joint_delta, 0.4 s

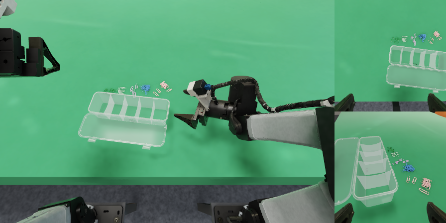R joints 7 98 32 32 -57 -32, 329 -46 100, 35 89 -31, 94 -35 4, 93. L joints 13 78 99 -83 7 10, 282 274 322, 49 -1 -87, 1 -100 2, 93. Camera 54 7 568, 46 -1 -89, 0 -100 1

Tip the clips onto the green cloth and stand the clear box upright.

R502437524334563482501
